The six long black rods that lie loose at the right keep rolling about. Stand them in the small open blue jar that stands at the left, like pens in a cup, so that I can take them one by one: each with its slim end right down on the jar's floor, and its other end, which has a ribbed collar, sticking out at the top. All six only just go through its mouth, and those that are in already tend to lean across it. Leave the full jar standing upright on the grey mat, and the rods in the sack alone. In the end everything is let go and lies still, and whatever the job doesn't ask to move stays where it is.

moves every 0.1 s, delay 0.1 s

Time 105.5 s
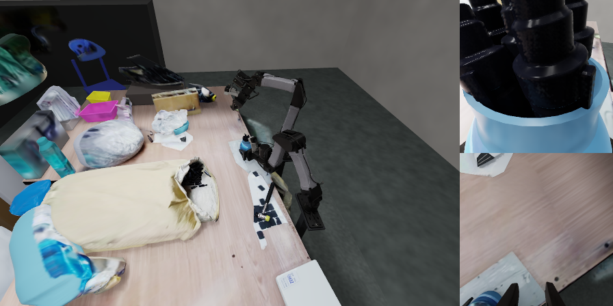C543 R506678546452585520536498593026 L527727505444517581582499557091

L522464468496500497500
L522461470496501497500
L522466471494501496500
L522472470492500494500
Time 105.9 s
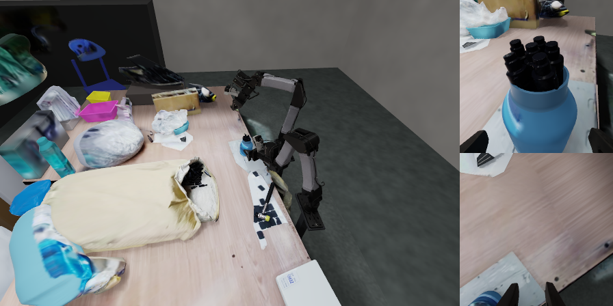C543 R506678546452585520536498593026 L533717496444522580582499558091

L520478473491500493500
L518483476491500493500
L514497483491501494500
L511509487492501494500
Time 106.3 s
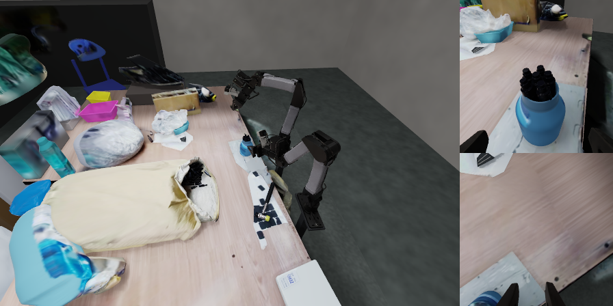C543 R506678546452585520536498593026 L537704490444526579581499558091

L508514492494501495500
L507509494496501497500
L506503495
L505500496
